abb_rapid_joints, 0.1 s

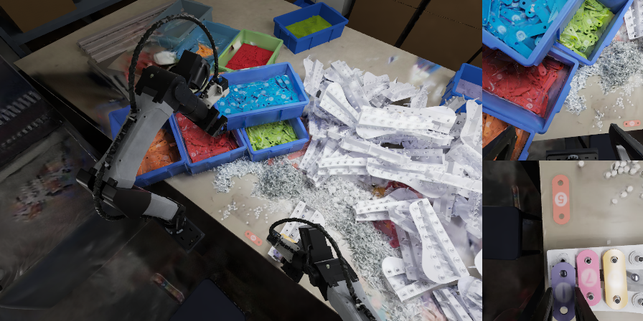R joints 51 84 48 -36 -17 -37, 149 -48 54, -4 42 -91, 100 2 -4, 23. L joints 12 78 99 -85 7 11, 276 347 294, 45 -2 -89, -2 -100 1, 93. Camera -8 -3 823, 39 32 -87, 64 -77 0
T_ROB_R: MoveAbsJ [50.7,83.6,47.6,-35.7,-17.3,-37.3], vmax, fine, tool0;
T_ROB_R: g_MoveTo 22.8;
T_ROB_L: MoveAbsJ [11.8,77.6,98.5,-84.7,6.6,11.2], vmax, fine, tool0;
T_ROB_L: g_MoveTo 93.2;

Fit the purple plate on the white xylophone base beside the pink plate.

T_ROB_R: MoveAbsJ [51.3,83.9,47.5,-33.1,-18.2,-37.9], vmax, fine, tool0;
T_ROB_R: g_MoveTo 17.9;
